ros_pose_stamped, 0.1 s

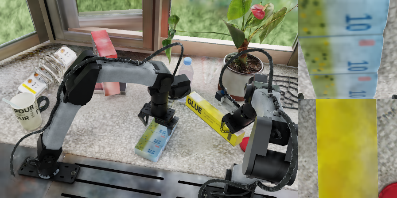R 217 -276 111, 26 31 -92, 70 -71 -4, 34. L 200 -35 75, -3 0 -100, -31 -95 1, 93. Camera -448 -105 833, 72 12 -68, 18 -98 2
right_pose: {position: {x: 0.2174, y: -0.2762, z: 0.1108}, orientation: {x: -0.907, y: -0.368, z: -0.181, w: 0.096}}
right_gripper: {position: 0.0341}
left_pose: {position: {x: 0.2002, y: -0.0350, z: 0.0755}, orientation: {x: 0.987, y: -0.157, z: -0.016, w: 0.005}}
left_gripper: {position: 0.0932}

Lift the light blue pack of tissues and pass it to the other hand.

right_pose: {position: {x: 0.2274, y: -0.2689, z: 0.1245}, orientation: {x: -0.894, y: -0.374, z: -0.227, w: 0.101}}
right_gripper: {position: 0.0212}
left_pose: {position: {x: 0.2027, y: -0.0331, z: 0.0736}, orientation: {x: 0.990, y: -0.144, z: -0.008, w: -0.005}}
